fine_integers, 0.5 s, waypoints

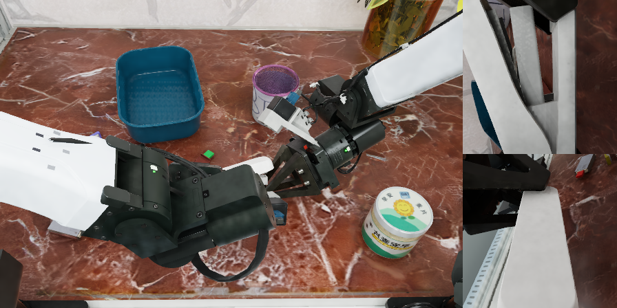R 178 -45 89, -43 86 -29, 79 20 -58, 29. L 164 47 112, 77 -14 -62, -62 6 -78, 37. Camera -164 24 571, 65 -2 -76, -1 -100 2
17769,-4503,8902,-14484,-11994,-3160,2861,16421,4738,11159,-16050,18202,-9200,3689

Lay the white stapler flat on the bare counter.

17941,-4662,8969,-14507,-12061,-3209,5016,16397,4647,11160,-16114,18204,-9273,3220
